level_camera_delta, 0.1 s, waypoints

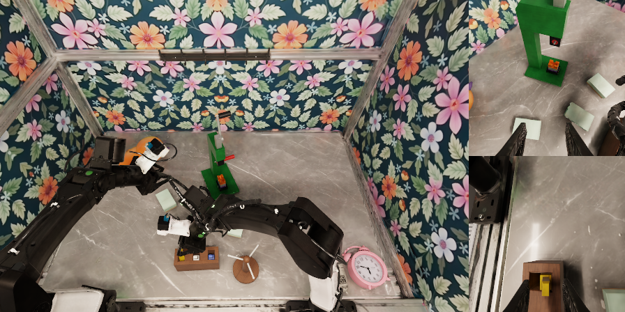R -168 787 291, -60 77 -22, -6 24 97, 32. L -218 642 461, 58 64 50, 65 1 -76, 40. Camera 885, -1 77 64, 100 1 0

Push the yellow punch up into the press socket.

R501508499501500498501 L501500500501500499501
